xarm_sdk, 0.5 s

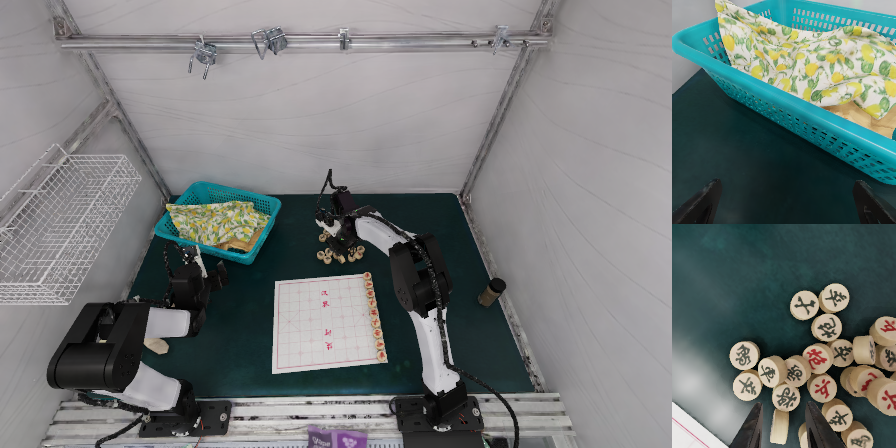R 466 -62 56, 31 29 -91, 72 -70 2, 30. L 376 330 79, 88 21 -42, 24 -97 1, 93. Camera -127 -52 872, 64 -1 -77, -2 -100 0
right.set_servo_cartesian([465.6, -62.0, 56.0, 178.8, -25.1, 46.3])
right.set_gripper_position(272)
left.set_servo_cartesian([376.4, 330.0, 78.8, 179.2, -65.1, 14.6])
left.set_gripper_position(850)

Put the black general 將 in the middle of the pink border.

right.set_servo_cartesian([468.1, -66.1, 46.1, 178.6, -24.1, 45.9])
right.set_gripper_position(270)
left.set_servo_cartesian([376.5, 330.0, 78.9, 179.2, -65.1, 14.6])
